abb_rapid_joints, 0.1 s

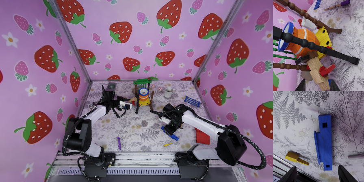R joints 33 78 51 -65 -4 -8, 167 -181 84, -6 4 -100, 66 -74 -7, 61. L joints -9 87 50 -4 45 89, 361 120 164, 40 -80 -45, -66 9 -75, 36. Camera -124 55 882, 64 0 -77, 0 -100 -1
T_ROB_R: MoveAbsJ [33.3,78.4,51.1,-64.6,-4.3,-8.4], vmax, fine, tool0;
T_ROB_R: g_MoveTo 61.3;
T_ROB_L: MoveAbsJ [-9.1,87.2,50.5,-3.5,44.6,88.8], vmax, fine, tool0;
T_ROB_L: g_MoveTo 35.7;

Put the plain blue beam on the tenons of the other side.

T_ROB_R: MoveAbsJ [34.2,76.6,47.2,-60.5,-0.4,-11.8], vmax, fine, tool0;
T_ROB_R: g_MoveTo 61.8;
T_ROB_L: g_MoveTo 36.0;
